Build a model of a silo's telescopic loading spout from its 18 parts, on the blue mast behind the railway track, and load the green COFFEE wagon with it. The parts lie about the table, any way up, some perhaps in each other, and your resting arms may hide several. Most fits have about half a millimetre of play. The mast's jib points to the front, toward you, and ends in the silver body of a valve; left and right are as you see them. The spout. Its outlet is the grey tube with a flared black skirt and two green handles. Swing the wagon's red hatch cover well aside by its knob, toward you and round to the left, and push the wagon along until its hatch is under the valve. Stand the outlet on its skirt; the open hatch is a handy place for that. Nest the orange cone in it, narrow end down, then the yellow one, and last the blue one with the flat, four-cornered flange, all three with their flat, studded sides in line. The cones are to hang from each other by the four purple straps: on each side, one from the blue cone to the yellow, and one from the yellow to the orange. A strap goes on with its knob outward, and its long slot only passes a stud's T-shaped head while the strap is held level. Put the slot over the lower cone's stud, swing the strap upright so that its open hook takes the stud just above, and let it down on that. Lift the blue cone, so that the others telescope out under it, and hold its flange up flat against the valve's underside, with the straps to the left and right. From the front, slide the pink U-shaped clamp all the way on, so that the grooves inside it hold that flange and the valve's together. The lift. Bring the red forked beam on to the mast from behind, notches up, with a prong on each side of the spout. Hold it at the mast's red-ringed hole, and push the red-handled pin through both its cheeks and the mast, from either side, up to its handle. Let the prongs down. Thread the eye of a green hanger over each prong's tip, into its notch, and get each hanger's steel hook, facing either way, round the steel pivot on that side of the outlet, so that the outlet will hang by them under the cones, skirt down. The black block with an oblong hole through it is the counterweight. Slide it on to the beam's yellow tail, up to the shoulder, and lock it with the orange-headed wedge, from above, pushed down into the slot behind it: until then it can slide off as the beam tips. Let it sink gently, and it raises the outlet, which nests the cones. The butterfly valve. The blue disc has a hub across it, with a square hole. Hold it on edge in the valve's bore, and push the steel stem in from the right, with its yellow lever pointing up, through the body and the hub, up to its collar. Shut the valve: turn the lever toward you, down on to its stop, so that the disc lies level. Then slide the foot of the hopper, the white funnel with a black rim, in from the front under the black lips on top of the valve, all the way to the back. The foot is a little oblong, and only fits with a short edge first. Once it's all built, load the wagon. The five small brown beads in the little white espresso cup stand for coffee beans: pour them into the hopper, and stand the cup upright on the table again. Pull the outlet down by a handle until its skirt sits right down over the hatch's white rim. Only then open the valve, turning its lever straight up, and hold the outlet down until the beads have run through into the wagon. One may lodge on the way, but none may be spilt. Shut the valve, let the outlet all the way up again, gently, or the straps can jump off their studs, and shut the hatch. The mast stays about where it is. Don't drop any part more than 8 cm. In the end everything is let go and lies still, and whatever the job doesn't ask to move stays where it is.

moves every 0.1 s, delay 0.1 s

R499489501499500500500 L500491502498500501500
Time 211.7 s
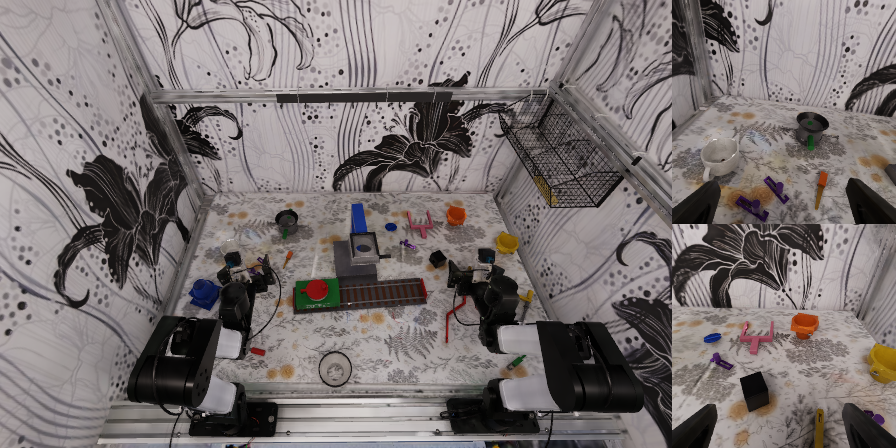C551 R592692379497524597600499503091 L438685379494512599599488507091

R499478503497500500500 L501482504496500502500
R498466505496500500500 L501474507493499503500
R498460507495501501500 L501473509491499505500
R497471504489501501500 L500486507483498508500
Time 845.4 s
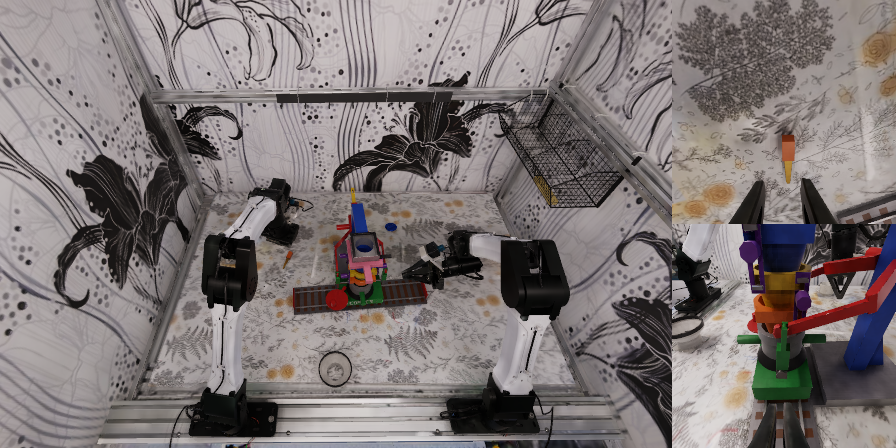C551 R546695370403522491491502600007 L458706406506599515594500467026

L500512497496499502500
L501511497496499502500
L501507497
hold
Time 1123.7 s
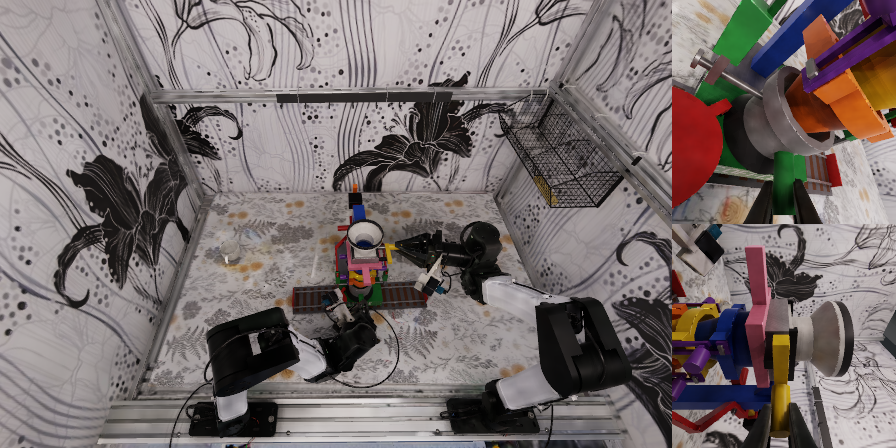C551 R535656369402501518499400500013 L517703354530534589570428504014

R498500499504502500490 L499505500
R498500499504502500490 L499505500
R498500499504502500490 L500505500
R498501499504502500490 L499505500
R498500499504502500490 L499505500
R498500499504502500490 L500505500
R498500499504502500490 L499505500
R498500499504502500490 L499505500
R498501499504502500490 L500505500
R499500499503502500516 L499503500
R499500500501501500516 L499501500
R506501498501501500514 L499499500
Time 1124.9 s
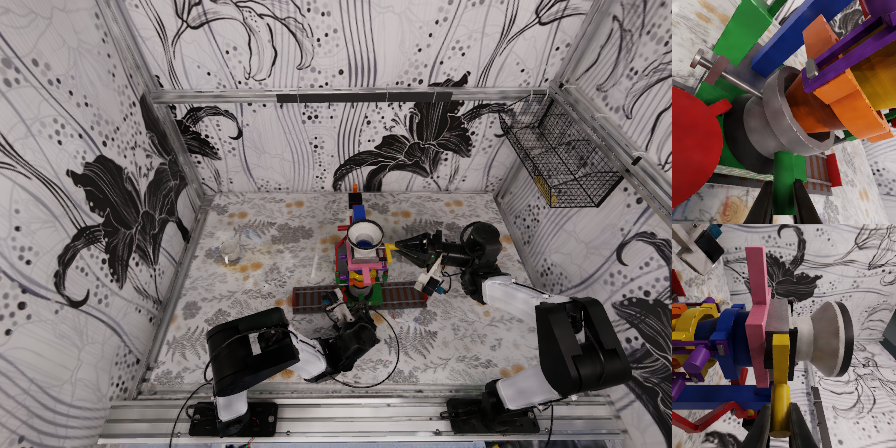C551 R535656369402501518499400499021 L517703354530534589570428504014

R517502498 L499497500
R530503496 L499495500499501501490
R540504492 L499493500
R530502489 L499491500500502500490
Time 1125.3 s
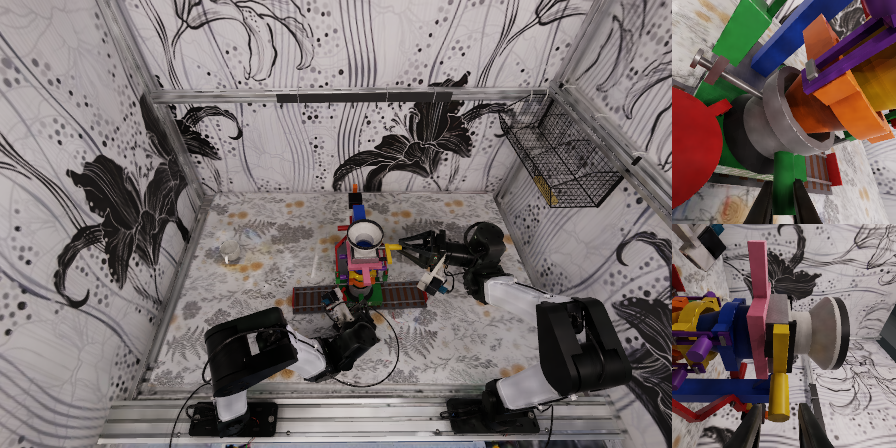C551 R539657369402501520499400498028 L517703354531535588570428504014

R516498488 L499489500
R505497489 L500487500
R504499491 L500485500
R504499493 L500483500
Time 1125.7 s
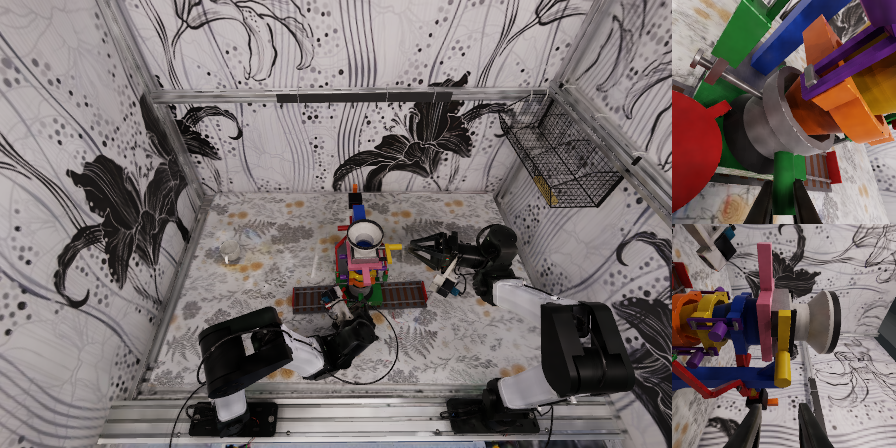C551 R544657369402501519499400498028 L517703354532537587570429505014

R504499494 L500481500
R503499495 L500479501503500500490
R503500497 L501478501504499499490
R502502500 L501476501504499499490
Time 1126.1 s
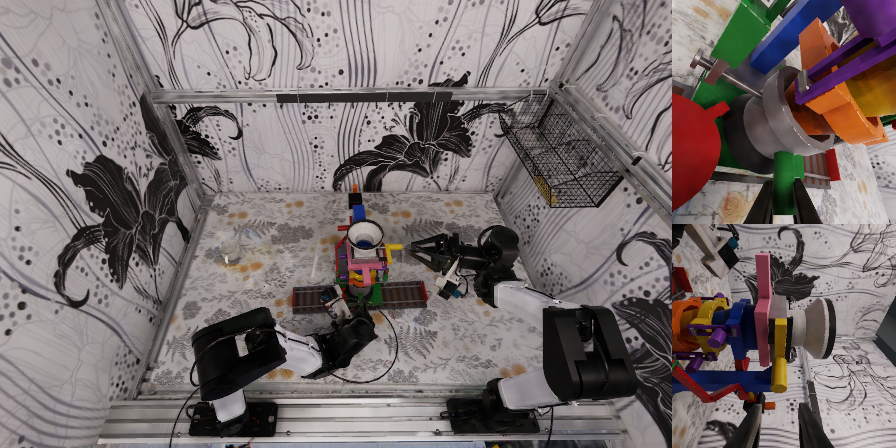C551 R544656367402500518499400497028 L516702354533539586571429505014

R502502501 L501474501505499499490
R501502501 L500472502505498499490
L500471503506498498490
L501471504506497498490
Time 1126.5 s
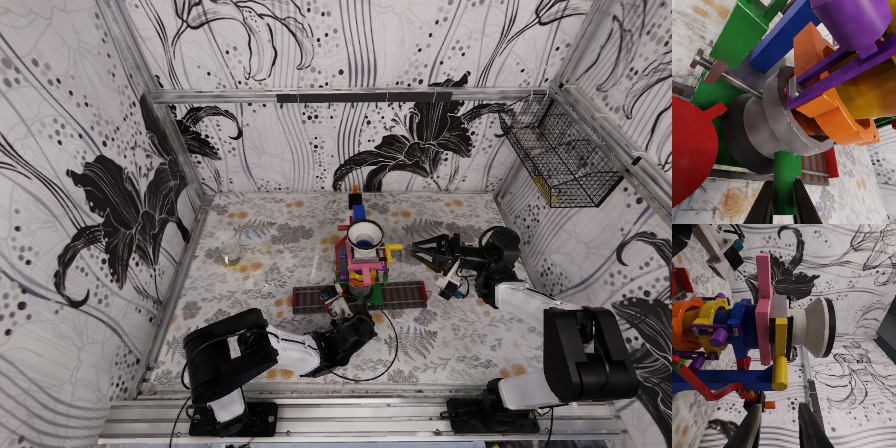C551 R545656367402500519499400498028 L516700353534541585572430506014

L500470504507497498490
L501468504507497497490
L500467504508497497490
L500466505508496497490
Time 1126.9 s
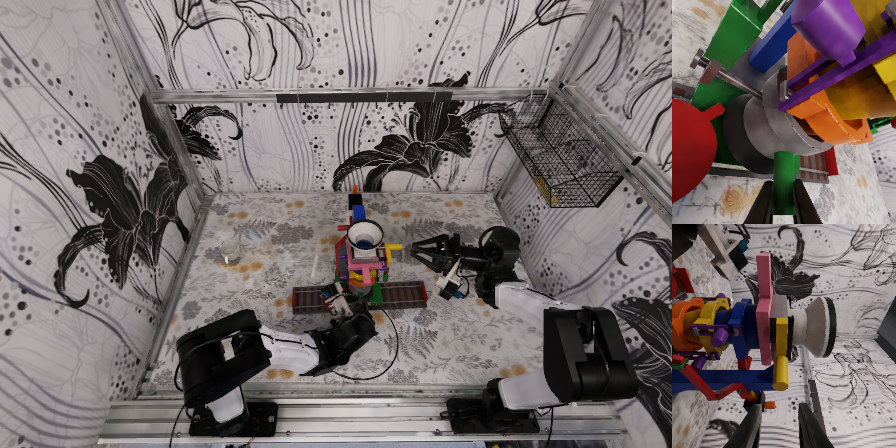C551 R545656367402501519499400499028 L516699353533543584573432506014

L502465506508497496490
L503464506508497496490
L503464506509497495490
L504465506509497495490
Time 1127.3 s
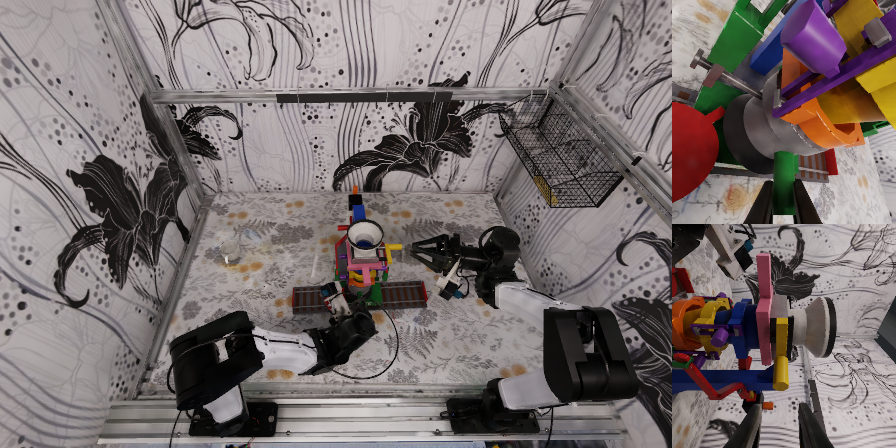C551 R545656367402501519499400499028 L515698353533544584574433507014

L504466506509497495490
L504466506509497495490
L504465506509497494490
L504464506509497494490
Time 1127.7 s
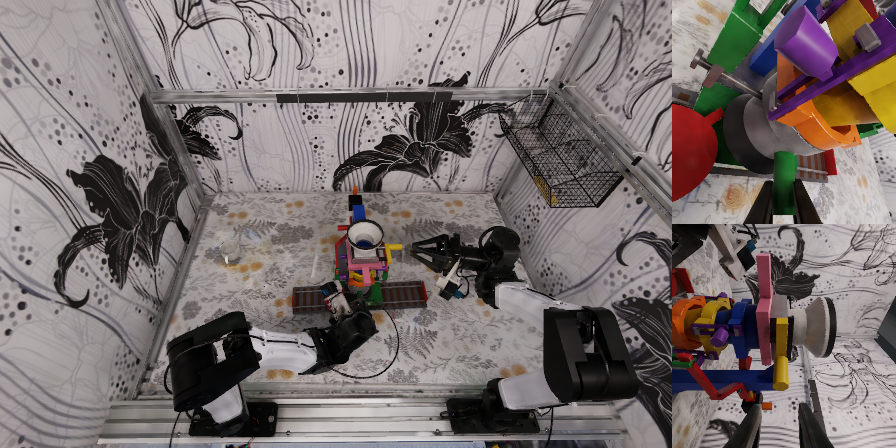C551 R545656367402501519499400499028 L515697353532544584574433507014

L504463506509497494490
L504464506509497494490
L505465507509497494490
L505465507509497493490
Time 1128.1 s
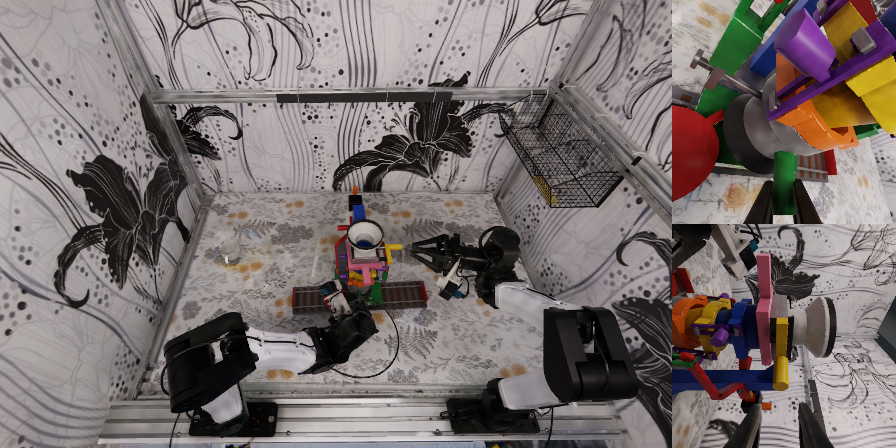C551 R545656367402501519499400499028 L515696352532545583575434507014

L506466506509497493490
L504468506509497494490
L503476506508497495490
L501487504505498497490
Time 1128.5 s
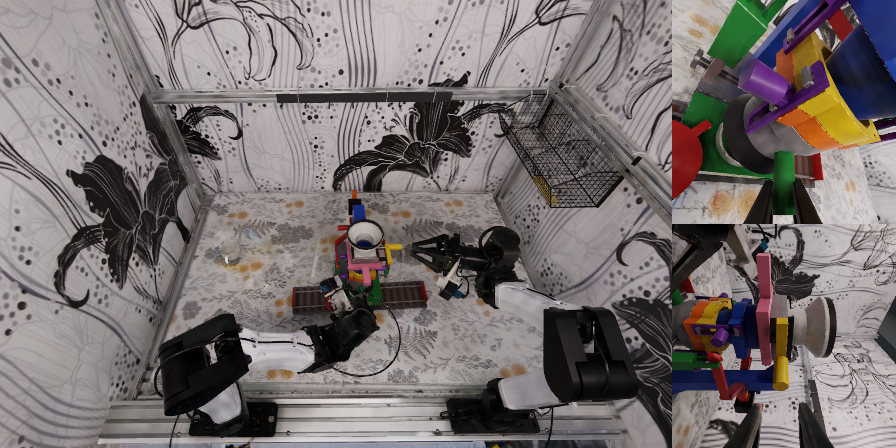C551 R545656367402501519499400499028 L516690354533540586572431505014

L500494502503499499490
L500497501
hold
hold
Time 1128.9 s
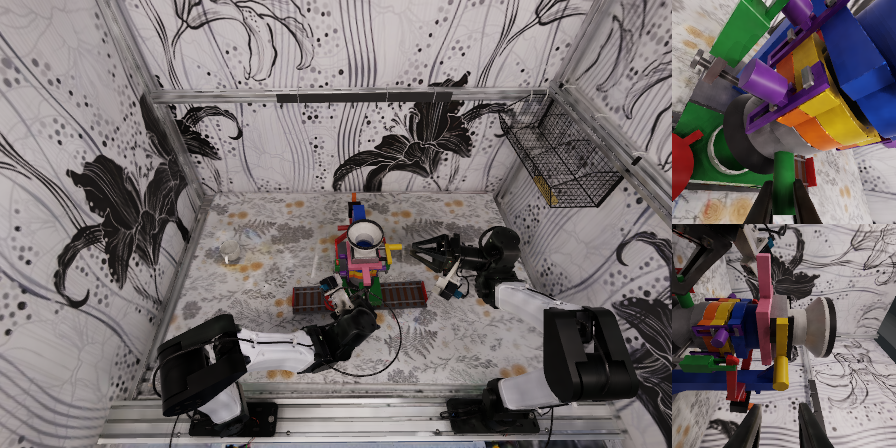C551 R545656367402501519499400499028 L516688354532536588571430503014

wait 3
L500500500
L500500499
L500499499
L500498499
L500498499
L501497498
L501498498
L501498499
L501499499499500499514
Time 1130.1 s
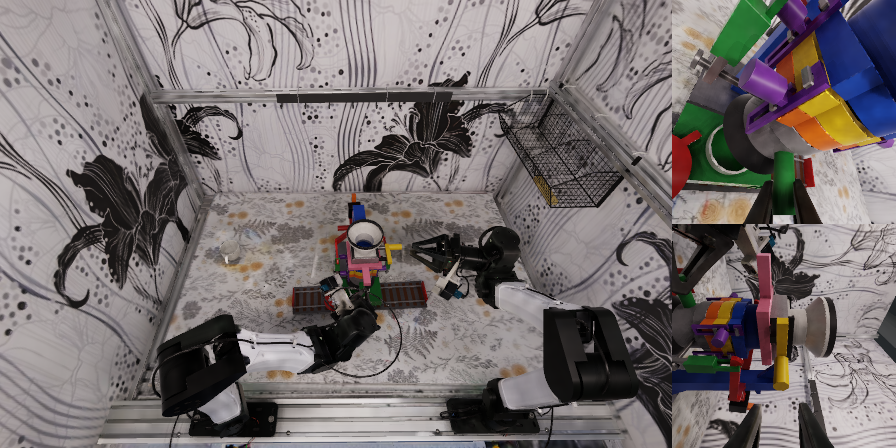C551 R545656367402501519499400499028 L516687354532535588571430503014

L501499499499500499506
L501499499499500499505
L501497499
L502497500
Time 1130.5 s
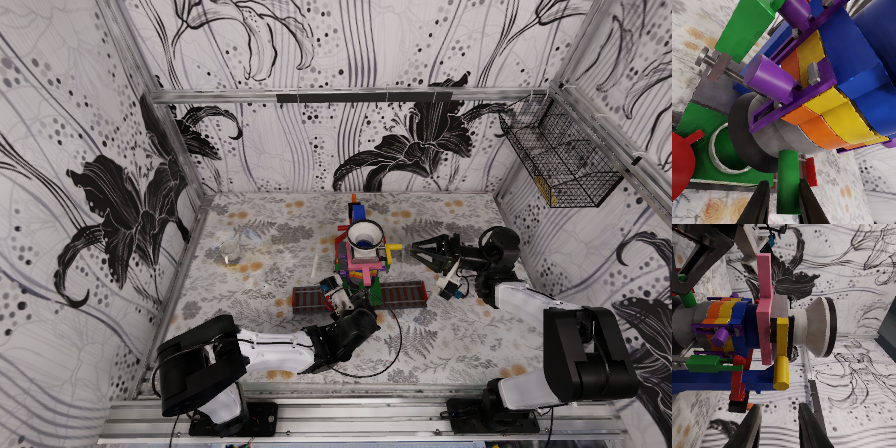C551 R545656367402501519499400499028 L516688354532536588572430503020

L502497500
L502498500
L501498500500500499515
L501498500500500499515
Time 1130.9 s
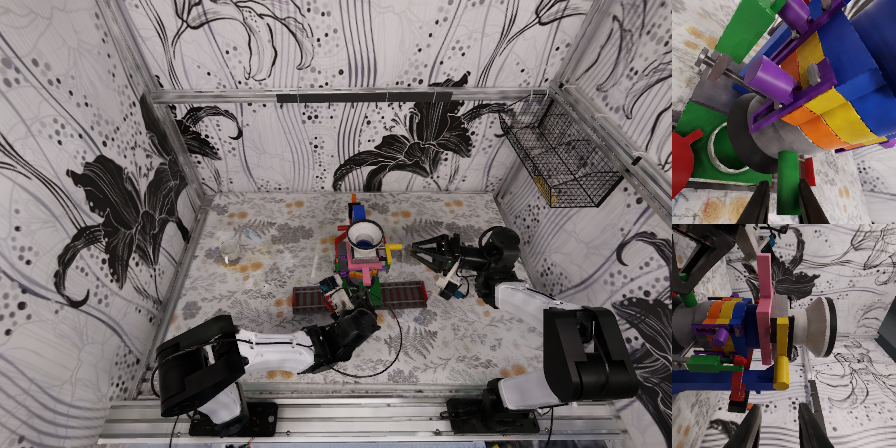C551 R545656367402501519499400499028 L516687354532536588571430504023

L501498500500500499509
hold
hold
hold
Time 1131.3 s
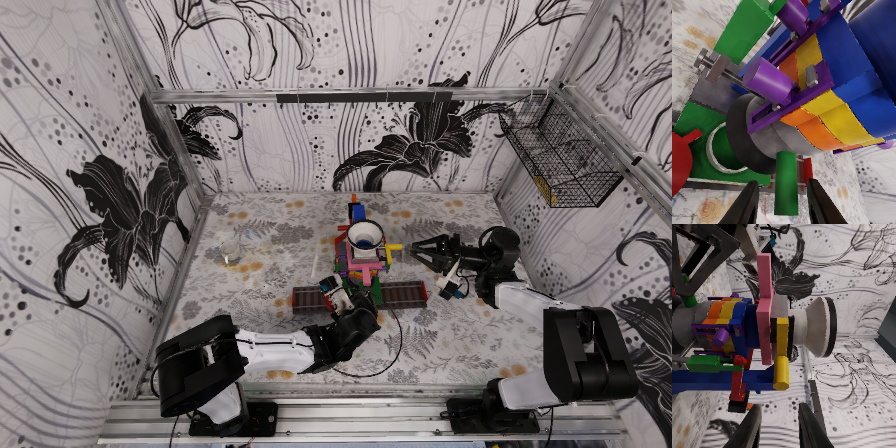C551 R545656367402501519499400499028 L516687354532536588570429504035

L498497493
L495495486
L495495487
L490499488
L487504490500498504500
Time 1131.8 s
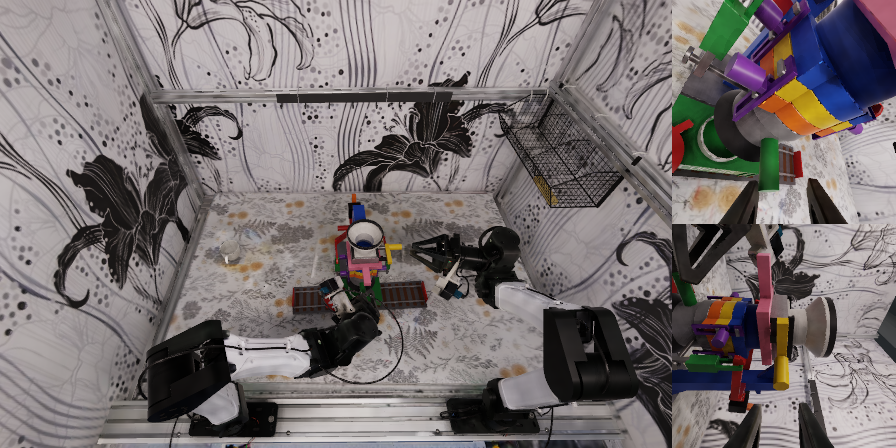C551 R545656367402501519499400499028 L517683350535535587568427502035

L487505490500498504500
L487506490499498504500
L486509492499497505500
L486511492499497505500
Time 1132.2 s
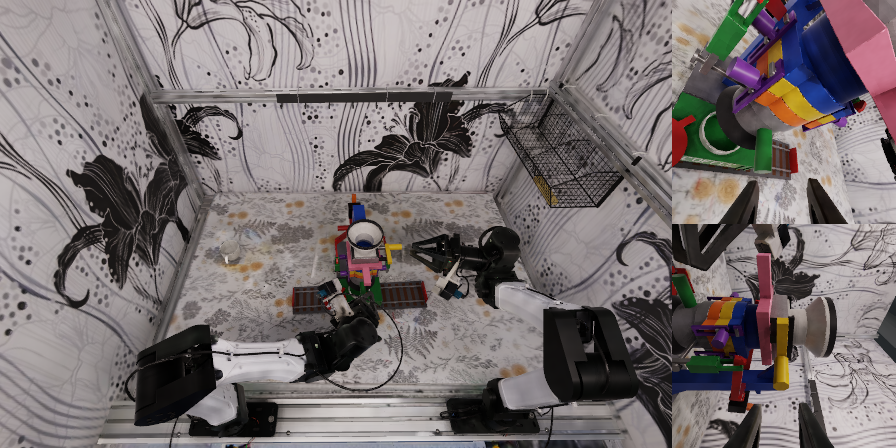C551 R545656367402501519499400499028 L517681347535534587568426501035

L487511492499498505500
L487510493499498505500
L487511496500498505500
L488512498500497505500
